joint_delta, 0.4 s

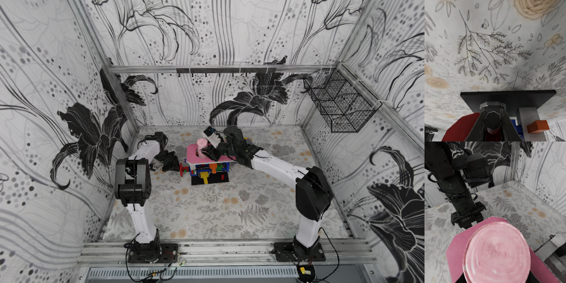R joints 39 108 86 -5 -23 -6, 383 95 237, 39 82 -42, 89 -46 -7, 40. L joints 0 113 83 -58 26 -94, 376 241 71, 5 -41 -91, 100 6 3, 14. Camera -129 58 895, 64 0 -77, -1 -100 -1

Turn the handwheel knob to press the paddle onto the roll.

R500500500500500500460 L501515545505506497486
